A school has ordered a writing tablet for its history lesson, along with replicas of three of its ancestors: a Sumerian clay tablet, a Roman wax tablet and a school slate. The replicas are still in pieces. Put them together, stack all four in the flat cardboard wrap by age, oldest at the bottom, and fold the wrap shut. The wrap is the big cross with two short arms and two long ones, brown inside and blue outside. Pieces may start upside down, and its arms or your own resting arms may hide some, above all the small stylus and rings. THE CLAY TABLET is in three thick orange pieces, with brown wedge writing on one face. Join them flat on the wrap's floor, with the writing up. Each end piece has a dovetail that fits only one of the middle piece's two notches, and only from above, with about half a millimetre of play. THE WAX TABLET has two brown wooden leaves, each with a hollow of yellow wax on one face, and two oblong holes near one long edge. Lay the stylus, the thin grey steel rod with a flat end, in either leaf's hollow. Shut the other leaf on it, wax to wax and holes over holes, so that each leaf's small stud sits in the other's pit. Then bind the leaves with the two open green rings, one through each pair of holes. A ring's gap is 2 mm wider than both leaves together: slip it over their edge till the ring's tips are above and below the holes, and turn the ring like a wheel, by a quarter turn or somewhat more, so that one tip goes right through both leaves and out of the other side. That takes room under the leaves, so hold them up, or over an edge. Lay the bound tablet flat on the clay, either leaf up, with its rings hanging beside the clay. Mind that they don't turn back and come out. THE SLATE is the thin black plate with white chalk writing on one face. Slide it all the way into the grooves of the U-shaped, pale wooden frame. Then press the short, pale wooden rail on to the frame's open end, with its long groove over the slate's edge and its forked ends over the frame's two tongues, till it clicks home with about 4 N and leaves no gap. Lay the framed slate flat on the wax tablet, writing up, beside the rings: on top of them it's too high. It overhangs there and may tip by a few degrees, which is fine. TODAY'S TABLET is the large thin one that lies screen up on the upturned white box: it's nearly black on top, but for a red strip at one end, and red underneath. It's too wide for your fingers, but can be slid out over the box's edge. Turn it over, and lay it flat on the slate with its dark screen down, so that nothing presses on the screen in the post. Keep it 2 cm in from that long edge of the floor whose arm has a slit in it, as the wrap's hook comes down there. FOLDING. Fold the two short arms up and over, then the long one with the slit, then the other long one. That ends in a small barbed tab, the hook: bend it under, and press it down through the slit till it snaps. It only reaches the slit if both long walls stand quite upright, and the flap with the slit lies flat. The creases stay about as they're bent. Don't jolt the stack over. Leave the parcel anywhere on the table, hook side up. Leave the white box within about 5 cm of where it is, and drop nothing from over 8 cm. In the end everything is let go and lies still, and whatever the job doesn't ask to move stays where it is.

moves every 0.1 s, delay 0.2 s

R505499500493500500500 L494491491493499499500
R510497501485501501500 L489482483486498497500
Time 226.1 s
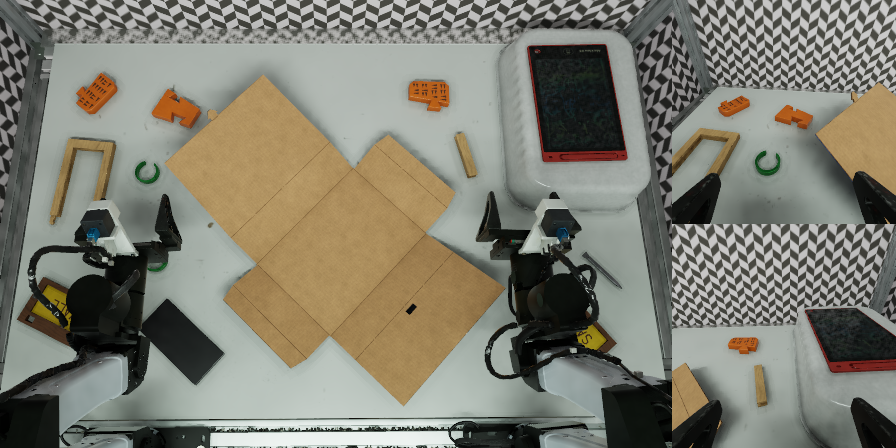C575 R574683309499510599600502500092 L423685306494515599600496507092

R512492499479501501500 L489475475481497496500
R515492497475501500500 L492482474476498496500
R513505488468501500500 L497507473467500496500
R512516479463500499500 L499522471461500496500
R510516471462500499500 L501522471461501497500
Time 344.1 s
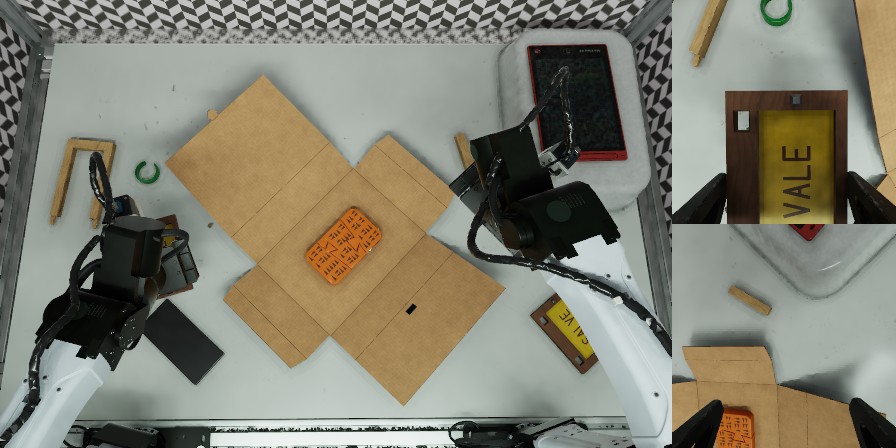C575 R560676302515592537570516431090 L436690284487589545596501527080

L543489511500516499490
L544490510500517499490
L540491509500516499490
L542491509500517498490
L544492508500519498490
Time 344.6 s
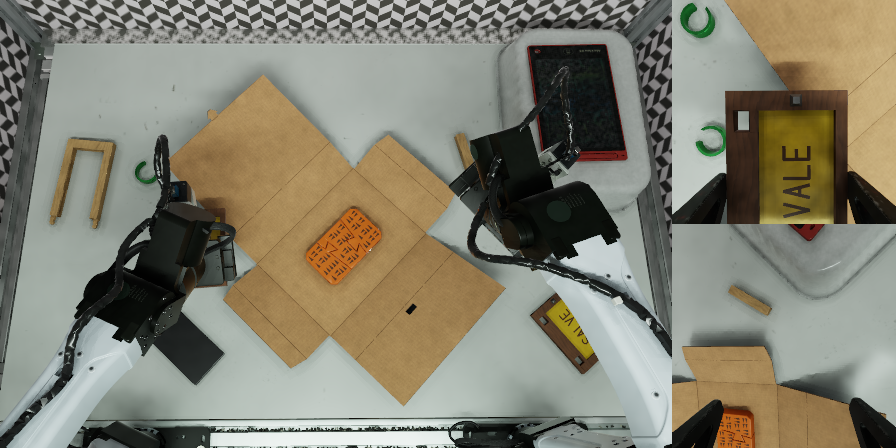C575 R560676302515592537570516431090 L452689288497590544600501505080

L541492507501517498490
L543493506501518498490
L545493506502519498490
L541492507502517498490
L544493506503519497490
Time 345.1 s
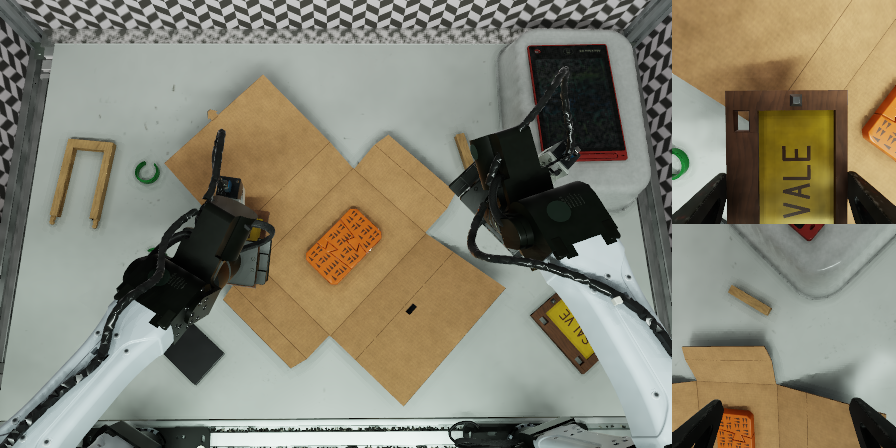C575 R560676302515592537570516431090 L466690288506591540599501483080

L546495505503520497490
L540494505503517497490
L544495504503519497490
L546495504504520496490
L540494504504517496490
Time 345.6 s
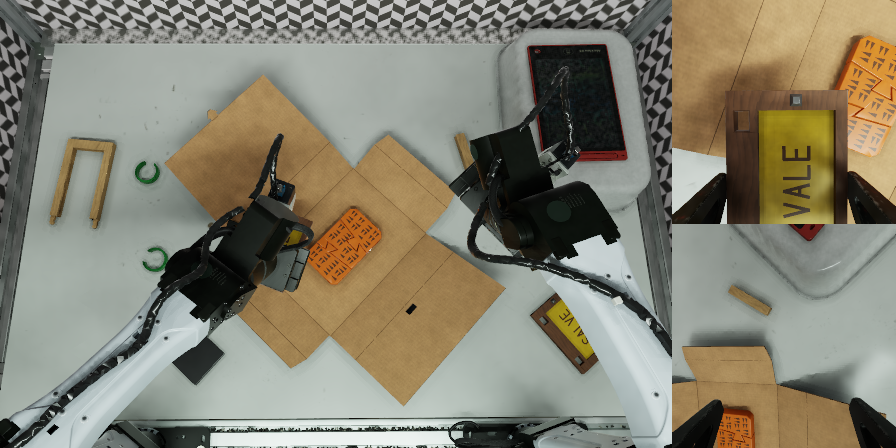C575 R560676302515592537570516431090 L480693288515592536592500462080

L540497502504518496490
L538497502504517496490
L539497501504517496490
L532494502504513496490
L525496503504509496490
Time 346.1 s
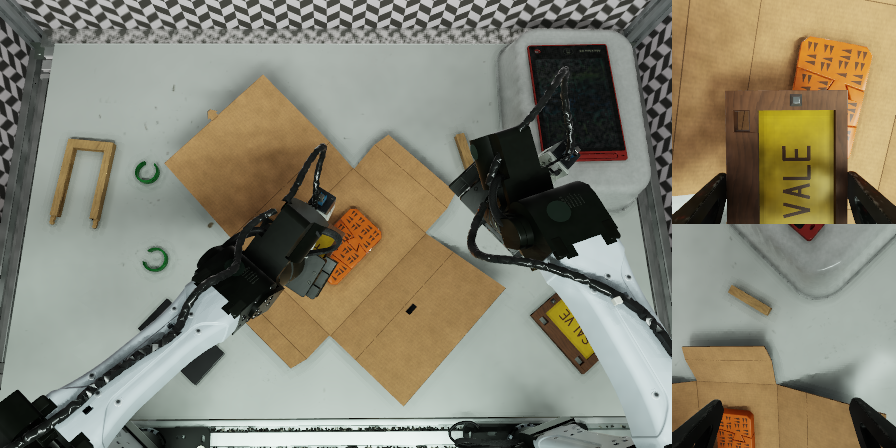C575 R560676302515592537570516431090 L492696287523592533582500443080

L520498505504507496490
L519501505503506496490
L517503503503506496490
L516503502502505497490
L514503500502505497490
